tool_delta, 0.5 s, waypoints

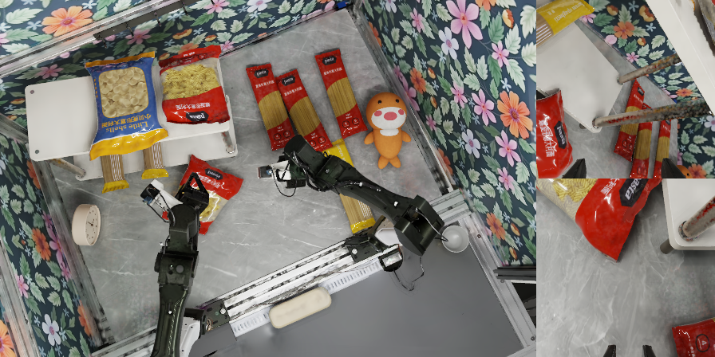R 20 1376 285, -62 78 11, -9 -20 98, 17. L -199 1207 218, -4 49 87, 55 -72 43, 51. Camera 1524, 0 98 19, 100 0 0

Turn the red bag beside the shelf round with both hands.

R513507524498497511499 L473407486502463563489
